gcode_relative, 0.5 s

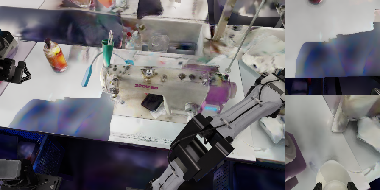R 329 -549 218, 48 -23 -85, -45 -89 -1, 30. L 272 271 309, 47 0 -88, -2 -100 -1, 92. Camera -101 -206 809, 57 8 -82, 14 -99 0

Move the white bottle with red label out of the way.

T1 G91 G1 X-0.6 Y0.3 Z-0.2 A0.0 B0.0 C0.0 S13.4
